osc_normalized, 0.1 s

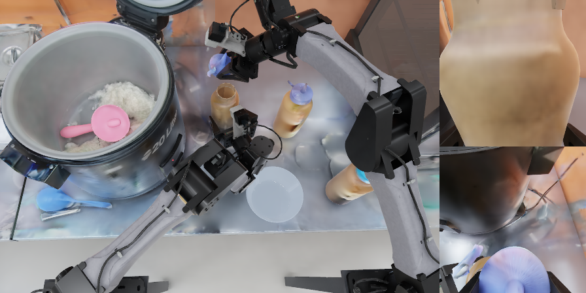R 518 36 279, 17 70 -70, 99 -12 12, 57. L 476 22 104, 91 41 -3, 41 -91 -3, 92. Camera 36 70 885, 40 -3 -92, -3 -100 2

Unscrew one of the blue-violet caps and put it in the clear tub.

[0.000, 0.000, 0.000, 0.000, 0.000, 0.000, 0.64, -0.047, -0.010, 0.042, -0.001, 0.018, -0.007, -0.99]
